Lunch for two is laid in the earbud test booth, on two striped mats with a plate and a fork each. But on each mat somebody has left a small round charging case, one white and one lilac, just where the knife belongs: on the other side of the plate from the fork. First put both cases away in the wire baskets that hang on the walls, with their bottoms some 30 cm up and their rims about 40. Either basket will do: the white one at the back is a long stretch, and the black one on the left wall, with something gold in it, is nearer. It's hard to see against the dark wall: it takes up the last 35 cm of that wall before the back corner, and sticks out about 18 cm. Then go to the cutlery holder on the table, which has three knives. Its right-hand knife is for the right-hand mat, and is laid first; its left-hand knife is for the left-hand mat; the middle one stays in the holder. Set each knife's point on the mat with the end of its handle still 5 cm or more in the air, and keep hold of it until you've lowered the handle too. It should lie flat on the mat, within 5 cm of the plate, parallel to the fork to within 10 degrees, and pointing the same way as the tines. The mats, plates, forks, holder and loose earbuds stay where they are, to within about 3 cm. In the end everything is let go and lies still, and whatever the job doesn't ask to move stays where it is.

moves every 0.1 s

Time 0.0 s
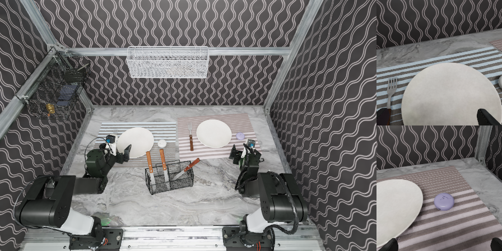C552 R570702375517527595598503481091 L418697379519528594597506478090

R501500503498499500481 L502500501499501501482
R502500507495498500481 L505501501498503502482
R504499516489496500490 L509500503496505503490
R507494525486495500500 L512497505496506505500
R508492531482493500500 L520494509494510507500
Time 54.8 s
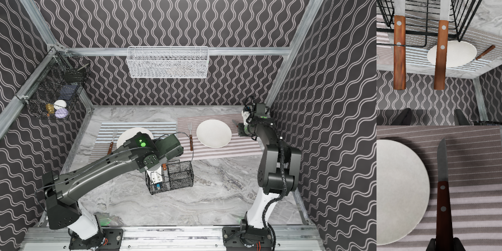C552 R571700396493586550600506504017 L462667345477580556406497466044

R501496504 L493508500497501507500
R501497504 L494505499497501505500
R501496504 L494503499498501504500
R501496504 L494503498498500504500
R501496504 L494503498498500504500
R501496504 L494503498498500504500
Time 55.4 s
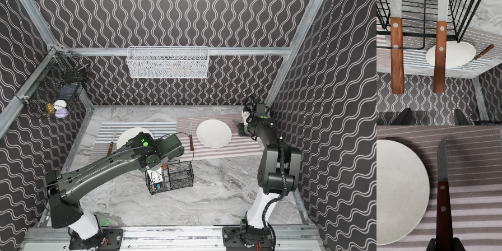C552 R571700396493586550600506504017 L462668345476580555406494467044

R501497504 L495503498498500504500
R501496504 L495503499498500503500
R501496503 L495503499498500503500
R501496503 L496503499498500503500
R501495503 L496503499498500503500
R501496503 L496503498498501503500
R501496503 L496503498498501503500
R501496503 L496503498498501503500
R501496503 L496503498498500503500
R501496503 L496503498498500503500
R501496503 L496503499498500503500
R501496503 L497503499499500503500
R501496503 L497503499
R500497502 L497503499
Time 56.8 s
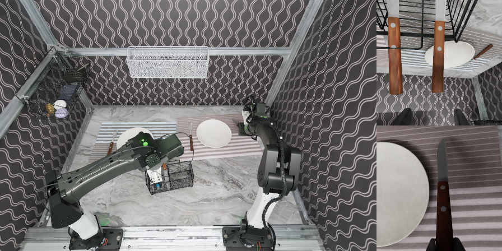C552 R571699397493586551600506504017 L462668345475580555406494467044

L497503499
L497503499
L497503499
R500506499 L497503499
R500511498 L498503499
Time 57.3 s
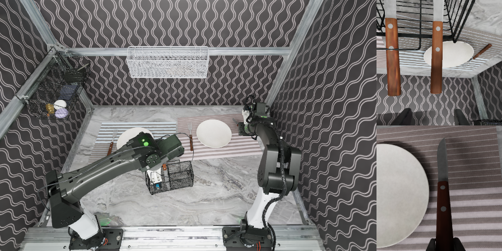C552 R571699398493585552600506504017 L461668345474580554406492467044

R501517497 L498502499
R501524494497500500500
R501528492496500500500
R500528493497500500500
R500528491500500500500
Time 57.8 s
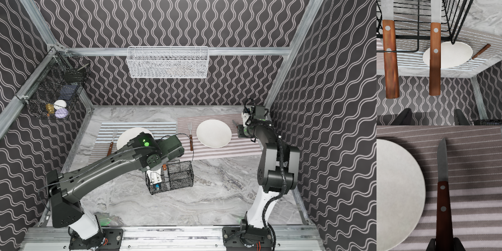C552 R572705398493585552600505504017 L461669345473580554406491467044

R500528490503500500500
R500528489506500501500
R499528486508500501500
R499524487509500501500
R499521489510500501500
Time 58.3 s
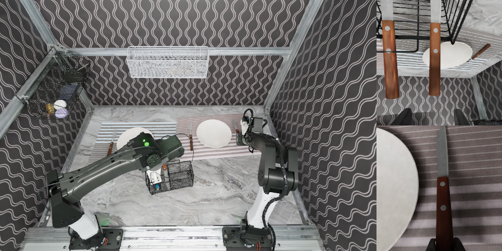C552 R572715396494579561600505505017 L461669345473580554406491467044

R499513491507500502500
R499511492506500502500
R499510493505500502500
R498511493506500502500
R497509494505500502500
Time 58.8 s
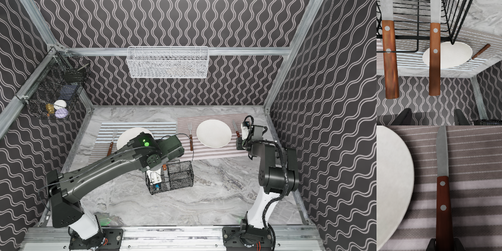C552 R573720395494574567600504505017 L461669345473580554406491467044

R497509495504500502500
R497508495504499502500
R497509495503499502500
R496510495503499502500
R496510496503499502500
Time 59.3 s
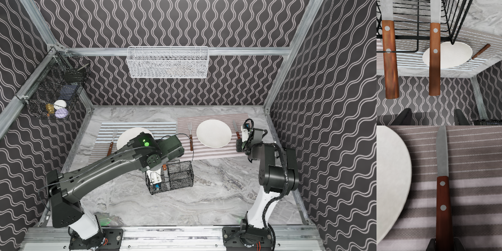C552 R573721395494571570600504505017 L461669345473580554406491467044

R495509495503499503500
R495508495502499503500
R496506495501499503500
R496505495
R496505495
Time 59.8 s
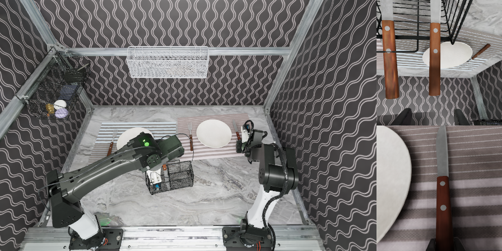C552 R573722395494569572600504505017 L461669345473580554406491467044

R495505494
R495506494
R495506494
R495506494
R495506494
R495506494
R496505494
R497504496
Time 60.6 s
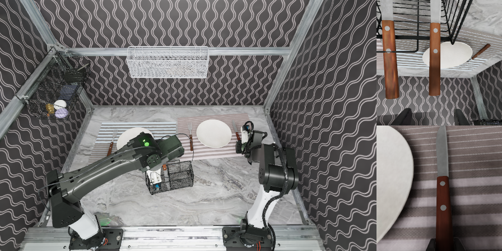C552 R573723394493568573600505506017 L461669345473580554406491467044

R498504496
R498504496
R498504496
R499504496
R499504496
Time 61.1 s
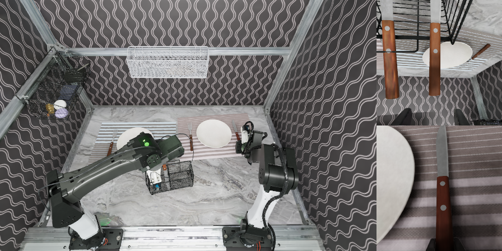C552 R572723394492568573600505506017 L461669345473580554406491467044

R499504496
R499504496
R499504496
R499504496
R499504496
R499503497498500500514
R499504496498500500510
R500504496498501500506
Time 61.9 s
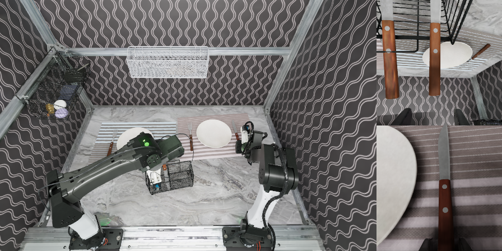C552 R572722394491567573600506507027 L461669345473580554406491467044

R501504496
R501504496
R501504496
R501504496
R501493498500501499515 L499505502
R501482500503501498515 L498510504
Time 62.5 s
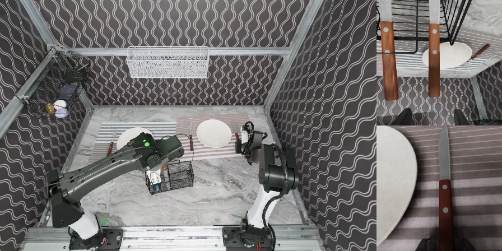C552 R572722394491567573600506506037 L460670345472580553406489467044

R502468502507501497509 L498513505
R503453505511501496500 L499510507
R503443510514501496500 L502507507502500496500
R503440511516500496500 L502506508502500496500
R502446509514500496500 L502506507502500496500
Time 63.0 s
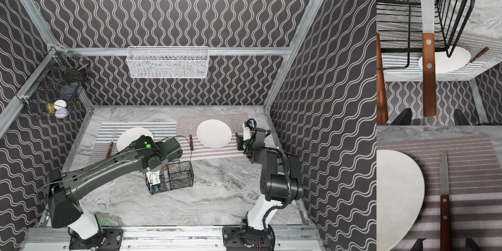C552 R572710395493560579600504506041 L458675346470580552407487466044

R502453508512500496500 L502506506501500496500
R502460507511500497500 L503503505501500496500
R502463506510500497500 L504503505501500496500
R502465506509500497500 L503504505501500496500
R502465506509500497500 L503505504501500497500
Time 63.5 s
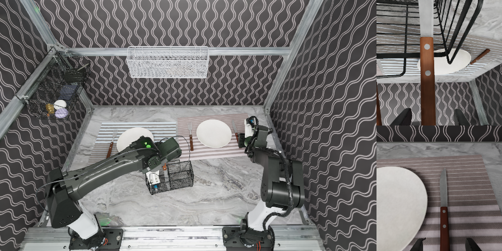C552 R572702395493555583600502507041 L457678348470580552407487466044

R502466506509500497500 L502504504501500497500
R502469506509500497500 L503502503501500496500
R502472507508500497500 L503503504501500496500
R502475506507500498500 L502503505501500496500
R502476506507500498500 L502505505501501496500
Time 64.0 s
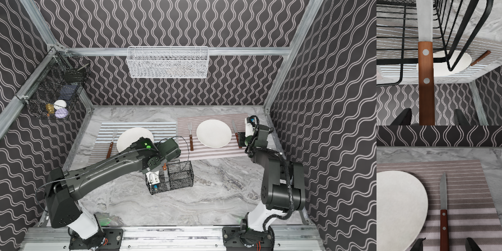C552 R572700395494553584600501507041 L457681349470580552407487466044

R502476506507500498500 L503504504501501497500
R502476506507500498500 L504502503501501496500
R502476506507500498500 L505499503501500496500
R502476506507500498500 L505498502501500496500
R502478506506500498500 L504498501500500497500
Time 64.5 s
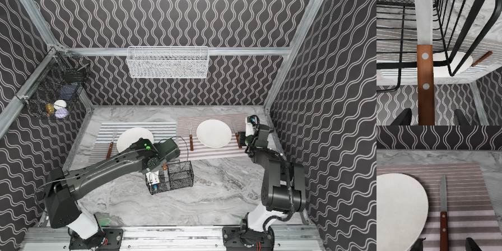C552 R572698395494552585600501507041 L457682349470580553407487466044

R502483506505500498500 L504498501500500497500
R502488506504500498500 L504498501500500497500
R501491506503500498500 L504498501501500497500
R501491506503500498500 L504498502501500496500
R502491506503500498500 L504498501500500497500
R502491506503500498500 L504498501500500497500
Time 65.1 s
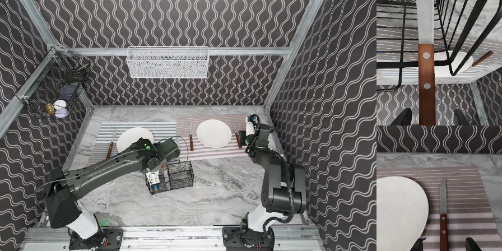C552 R572697395494551586600501507041 L457682350470580553407488466044

R501491506503500498500 L503498500
R501491506503500498500 L503498501
R502491506503500498500 L503498500
R502491506503500498500 L503498500
R501491506503500498500 L504498500
R501491506503500499500 L504498500
R502491506503500499500 L504498500500500497495
R501491506503500498500 L504498500500500497495
R501491506503500498500 L504498500500500497490
R502491506503500498500 L504498500500500497490
R502491506503500498500 L504498500500500497490
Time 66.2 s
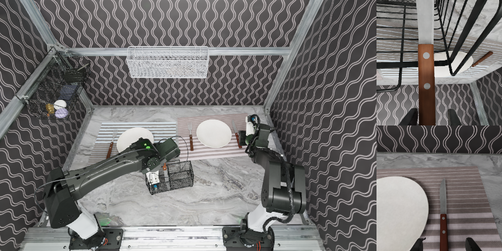C552 R572697395494551586600501507041 L457682349470580553407488466029

R501491506503500498500 L503498501500500497490
R501491506503500498500 L503498501501500498490
R502491506503500499500 L502497501501500498490
R502491506503500498500 L502497501501500498490
R501491506503500498500 L502497501501500499492
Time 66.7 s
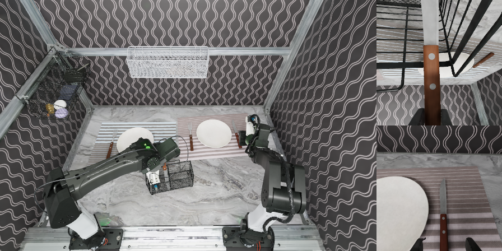C552 R572697395494551586600501507041 L457682349471580552407489466016

R501491506503500498500 L501498501501500499495
R502491506503500498500 L501498501501500499495
R502491506503500498500 L501488502504500499505
R501491506503500498500 L501478503508500500500
R502491506503500499500 L499464504512500501500
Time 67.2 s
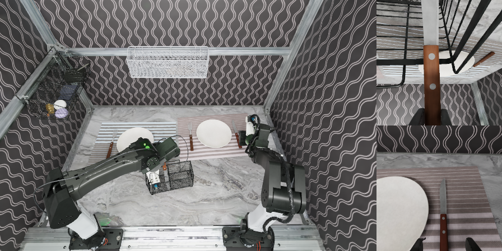C552 R572697395494551586600501507041 L457680350472579554406490466016

R502491506503500499500 L496453506516499501500
R501491506503500498500 L485446503516495496500
R502491506503500498500 L474444500514492490500
R501491506503500498500 L464441498511489485500
R502491506503500498500 L460439497510487481500
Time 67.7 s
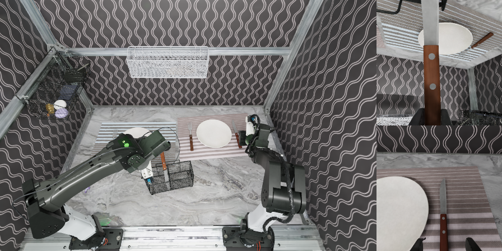C552 R572697395494551586600501507041 L450661350477573564408506460016

R501491506503500498500 L463444498508487479500
R501491506503500498500 L469452497505488478500
R502491506503500499500 L480466501501489478500
R501491506503500498500 L489475506499489477500
R501491506503500498500 L498484509497489476500
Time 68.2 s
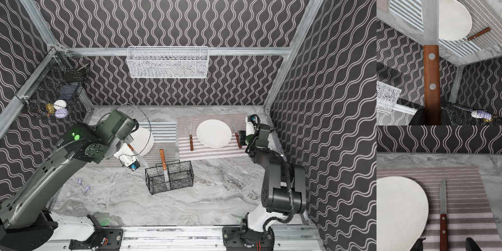C552 R572697395494551586600501507041 L437643350486574566422532447016

R502491506503500498500 L502488512496489475500
R502491506503500498500 L508493514495488475500
R501491506503500498500 L512498516494488475500
R501491506503500499500 L516504516494486476500
R502491506503500499500 L517507515493485476500
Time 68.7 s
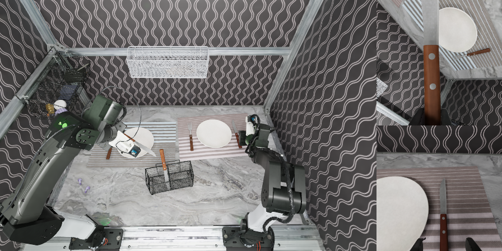C552 R572697395494551586600501507041 L437640354496580560443547433016

R501491506503500498500 L519510514493483477500
R502491506503500498500 L520513515493481477500
R502491506503500498500 L521517514493479478500
R501491506503500498500 L522519515493478479500
R501491506503500498500 L523522515493477480500
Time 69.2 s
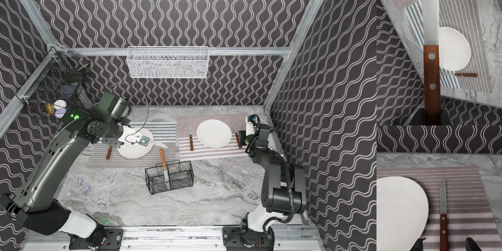C552 R572697395494551586600501507041 L441646357502586551470549418016

R501491506503500499500 L525525516492476481500
R501491506503500498500 L526528516492476481500
R502491506503500498500 L526530517492475482500
R501491506503500498500 L526529516492475483500
R502491506503500498500 L527527516492475483500
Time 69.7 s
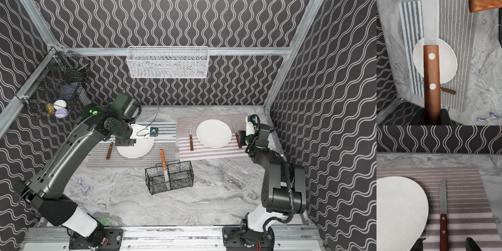C552 R572697395494551586600501507041 L446656360503591542503542409016

R501491506503500499500 L526526516492475484500
R502491506503500498500 L524526515492475484500
R501491506503500498500 L523524515491475485500
R501491506503500498500 L522523515491474485500
R502491506503500498500 L521521515491474486500
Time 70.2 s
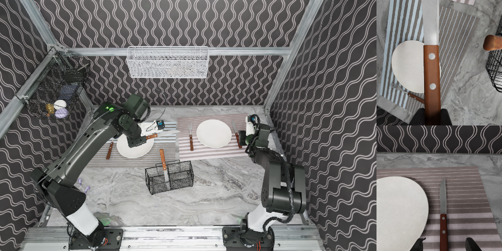C552 R572697395494551586600501507041 L452665363505595531535528410016

R502491506503500498500 L520517516492474486500
R501491506503500498500 L519512516493474486500
R501491506503500499500 L517511515492474487500
R502491506503500499500 L514512515491473488500
R501491506503500498500 L512513514490473489500
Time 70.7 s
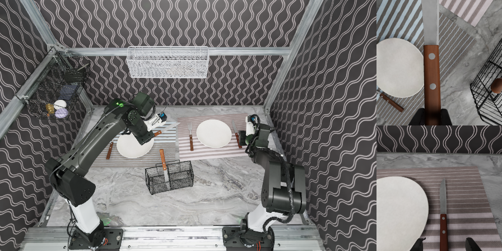C552 R572697395494551586600501507041 L457670367509597524562513423016

R501491506503500498500 L511514513489473489500
R501491506503500498500 L510514512488474490500
R501491506503500498500 L510514512488474489500
R502491506503500498500 L510515512487474489500
R501492505503500499500 L509517512487474489500
